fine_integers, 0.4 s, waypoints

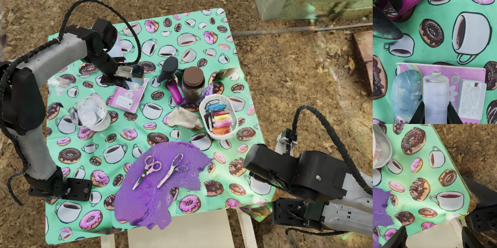R 100 -228 139, 23 3 -97, -28 -95 -10, 67. L 375 233 54, -5 -37 -93, -99 13 0, 26. Camera -17 -24 810, 33 4 -94, 10 -99 -1
10035,-22779,13928,-30253,4547,-3383,6673,37505,23316,5396,18712,-21251,3654,2571

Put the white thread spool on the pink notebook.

10030,-22772,13927,-30254,4539,-3353,6719,37078,24122,4132,17919,-21193,3584,1908
